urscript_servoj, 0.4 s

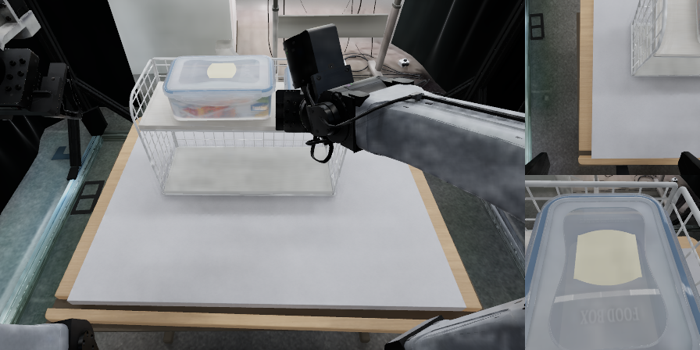R joints 25 82 61 -18 24 16, 401 -114 218, 81 -5 -58, -5 -100 3, 84. L joints 14 76 97 -84 7 12, 269 273 316, 46 -1 -89, -1 -100 0, 95. Camera -64 -32 569, 66 2 -75, 1 -100 -1
servoj([0.4440, 1.4355, 1.0652, -0.3140, 0.4145, 0.2761]) # right
rq_move(29) # right
servoj([0.2360, 1.3280, 1.6914, -1.4728, 0.1225, 0.2141]) # left
rq_move(0) # left

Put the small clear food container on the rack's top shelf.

servoj([0.4426, 1.4366, 1.0651, -0.3139, 0.4126, 0.2761]) # right
rq_move(0) # right
